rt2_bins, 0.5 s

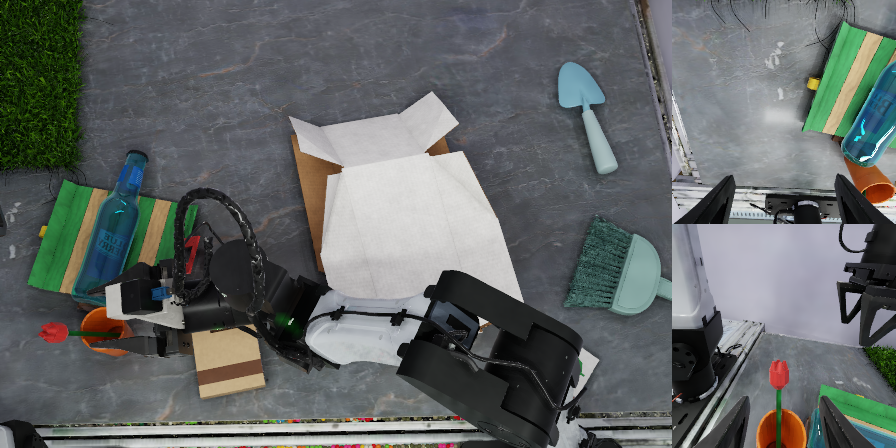R 162 211 138, -12 99 -10, 99 13 11, 55. L 265 374 147, 0 0 -100, 8 -100 0, 76. Camera 0 -2 850, 36 -6 -93, -2 -100 5

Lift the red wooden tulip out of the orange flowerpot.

0 127 126 127 124 132 127 105 128 128 128 128 128 128 47
